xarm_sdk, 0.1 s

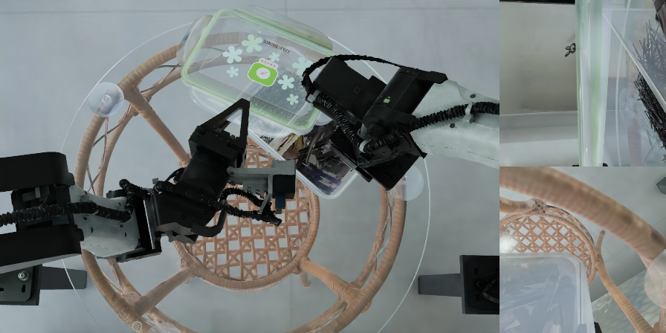R 168 -158 26, -3 0 -100, -65 -76 2, 3. L 226 14 79, 89 -42 -14, -15 2 -99, 11. Camera -8 -6 854, 20 1 -98, 2 -100 -1
right.set_servo_cartesian([168.4, -157.7, 25.8, 179.0, 1.1, -40.6])
right.set_gripper_position(24)
left.set_servo_cartesian([226.5, 14.4, 79.1, -98.2, -2.8, -115.0])
left.set_gripper_position(95)

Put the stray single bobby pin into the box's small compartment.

right.set_servo_cartesian([174.0, -153.9, 21.9, 179.8, 0.2, -42.1])
right.set_gripper_position(6)
left.set_servo_cartesian([224.8, 16.8, 68.6, -99.8, -0.8, -115.4])
left.set_gripper_position(0)
